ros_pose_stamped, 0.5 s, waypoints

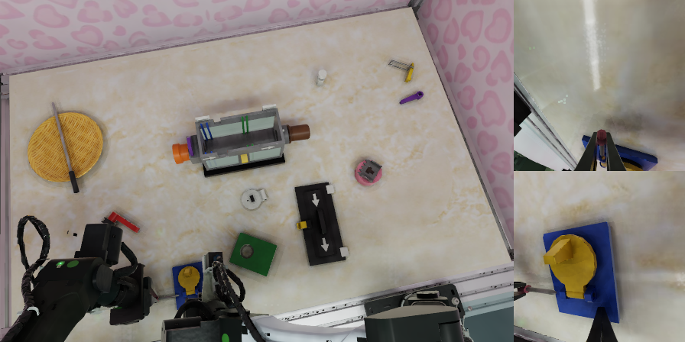R 109 127 21, 28 31 -91, -15 -92 -36, 0. L 135 231 24, -26 -25 -93, 97 -4 -26, 8. Camera 156 3 767, 27 -6 -96, -21 -98 0
right_pose: {position: {x: 0.1093, y: 0.1274, z: 0.0209}, orientation: {x: -0.972, y: 0.099, z: -0.124, w: 0.174}}
right_gripper: {position: 0.0000}
left_pose: {position: {x: 0.1351, y: 0.2307, z: 0.0238}, orientation: {x: -0.699, y: -0.692, z: 0.181, w: 0.003}}
left_gripper: {position: 0.0083}

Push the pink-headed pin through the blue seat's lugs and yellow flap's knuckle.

right_pose: {position: {x: 0.1081, y: 0.1177, z: 0.0120}, orientation: {x: -0.975, y: 0.098, z: -0.121, w: 0.157}}
left_pose: {position: {x: 0.1363, y: 0.2249, z: 0.0238}, orientation: {x: -0.690, y: -0.701, z: 0.179, w: 0.002}}
left_gripper: {position: 0.0000}
